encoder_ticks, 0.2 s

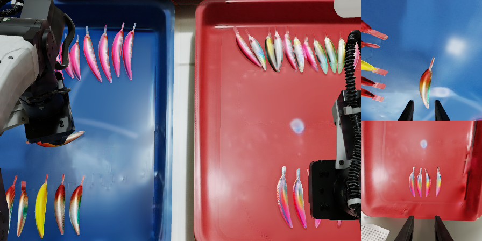R joints 9 69 60 -57 4 8, 275 -200 170, 42 -1 -91, 0 -100 1, 27. L joints -5 125 100 -65 0 -109, 416 194 44, -1 0 -100, 97 24 -1, 27. Camera 10 3 859, 46 -1 -89, -1 -100 0
2150,2831,2733,1402,2095,2138,27,1993,3468,3182,1309,2052,811,27

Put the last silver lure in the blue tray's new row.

2150,2831,2733,1402,2095,2138,27,1981,3482,3185,1324,2050,816,31
